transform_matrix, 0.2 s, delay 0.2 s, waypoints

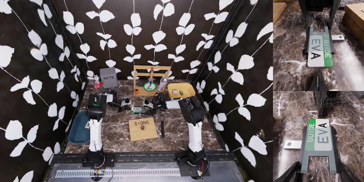R 376 -21 13, 6 82 -57, 100 -7 0, 69. L 388 119 14, -5 -84 -54, -100 7 -1, 0. Camera -131 74 873, 64 -2 -77, -1 -100 1
right matrix: 0.035 0.998 0.057 0.376 0.574 -0.067 0.816 -0.021 0.818 0.005 -0.575 0.013; gripper: 0.069
left matrix: -0.041 -0.998 -0.051 0.388 -0.534 0.065 -0.843 0.119 0.844 -0.007 -0.536 0.014; gripper: 0.000

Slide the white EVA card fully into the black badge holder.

right matrix: 0.039 0.998 0.046 0.375 0.578 -0.060 0.814 -0.017 0.815 -0.005 -0.579 0.013; gripper: 0.058
left matrix: -0.044 -0.998 -0.050 0.387 -0.541 0.066 -0.839 0.095 0.840 -0.010 -0.543 0.013
